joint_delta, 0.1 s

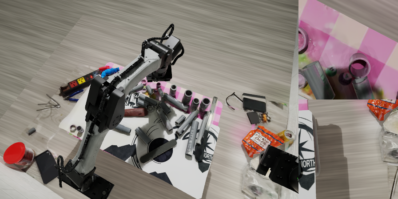R joints -13 76 98 -84 -7 -12, 274 -275 320, 49 0 -87, 1 -100 0, 94. L joints -11 133 122 -68 -11 -40, 497 167 102, 23 14 -96, 51 -86 0, 46. Camera 57 -16 813, 41 21 -89, 45 -89 0

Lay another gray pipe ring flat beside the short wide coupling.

L500503501509500500499
